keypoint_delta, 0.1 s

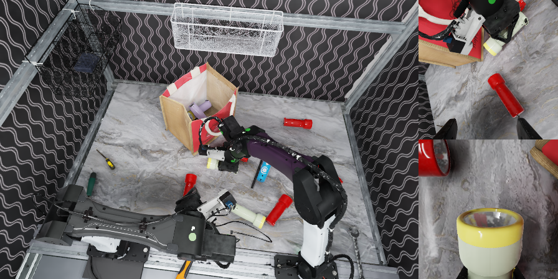R 67 818 397, -30 95 8, 15 -4 99, 35. L -14 678 220, 9 60 80, 55 64 -54, 57. Camera 884, 2 85 53, 100 -2 0

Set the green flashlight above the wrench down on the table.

R502471483480489514485500464 L500500500502503497497497502
